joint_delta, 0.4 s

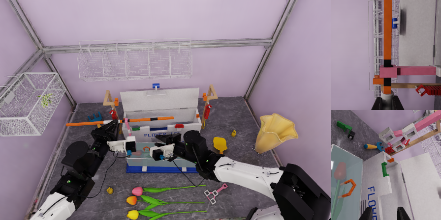R joints 43 86 45 25 -12 -61, 314 26 201, 56 79 -26, 57 -14 81, 32. L joints -20 52 34 19 -1 90, 329 179 309, 94 -34 0, 0 0 -100, 14. Camera -62 11 809, 67 -3 -74, -5 -100 -1

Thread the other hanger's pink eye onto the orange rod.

R517404493309591675501 L500500500500500499486
